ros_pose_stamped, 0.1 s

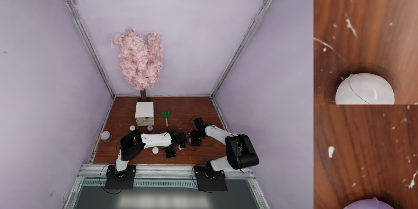R 221 -232 16, 4 17 -99, 99 -16 1, 70. L 123 -29 45, -1 1 -100, -98 -18 0, 70. Camera -116 50 876, 64 2 -77, 1 -100 -1
right_pose: {position: {x: 0.2205, y: -0.2323, z: 0.0165}, orientation: {x: -0.759, y: -0.645, z: -0.068, w: 0.053}}
right_gripper: {position: 0.0700}
left_pose: {position: {x: 0.1229, y: -0.0293, z: 0.0445}, orientation: {x: -0.768, y: 0.640, z: 0.005, w: 0.002}}
left_gripper: {position: 0.0698}

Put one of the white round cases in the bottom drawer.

right_pose: {position: {x: 0.2205, y: -0.2326, z: 0.0165}, orientation: {x: -0.759, y: -0.645, z: -0.068, w: 0.053}}
right_gripper: {position: 0.0707}
left_pose: {position: {x: 0.1238, y: -0.0296, z: 0.0296}, orientation: {x: -0.769, y: 0.639, z: 0.000, w: -0.001}}
left_gripper: {position: 0.0703}
